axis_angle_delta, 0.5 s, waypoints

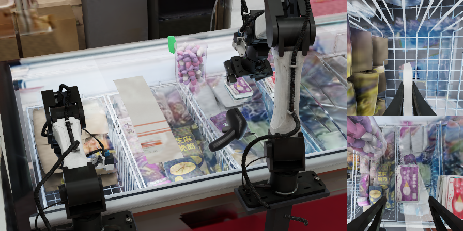R 428 -310 474, 49 0 -87, 0 -100 -1, 84. L 473 165 139, 2 -34 -94, -100 0 -2, 15. Camera -874 312 1351, 78 -25 -58, -30 -95 0

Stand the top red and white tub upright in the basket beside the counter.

right position: -0.2 -0.1 -3.0; rotation: 0.23 0.84 -0.49 1.0; gripper: 8.6
left position: 0.1 0.0 0.3; rotation: 0.27 -0.75 0.60 0.2; gripper: 1.2
